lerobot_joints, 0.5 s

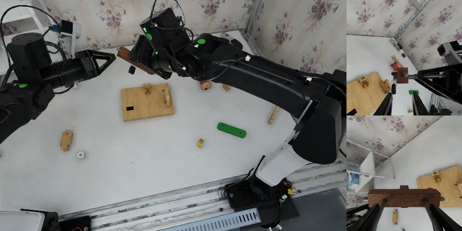R joints 41 89 82 -30 13 62, 364 -32 272, 74 35 -58, -16 -74 -65, 72. L joints -18 83 60 5 42 -32, 368 67 283, 47 -85 -22, -57 -49 66, 29. Camera -115 -8 712, 52 -12 -84, -21 -98 0
{"right_j1.pos": 41.4, "right_j2.pos": 88.6, "right_j3.pos": 82.0, "right_j4.pos": -30.0, "right_j5.pos": 12.7, "right_j6.pos": 62.0, "right_grip.pos": 77, "left_j1.pos": -17.6, "left_j2.pos": 82.8, "left_j3.pos": 60.3, "left_j4.pos": 5.0, "left_j5.pos": 41.9, "left_j6.pos": -31.7, "left_grip.pos": 31}

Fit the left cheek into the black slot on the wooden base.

{"right_j1.pos": 48.4, "right_j2.pos": 103.1, "right_j3.pos": 80.5, "right_j4.pos": -29.9, "right_j5.pos": 27.0, "right_j6.pos": 49.3, "right_grip.pos": 33, "left_j1.pos": -1.2, "left_j2.pos": 64.0, "left_j3.pos": 50.8, "left_j4.pos": -25.4, "left_j5.pos": 46.0, "left_j6.pos": 7.9, "left_grip.pos": 30}
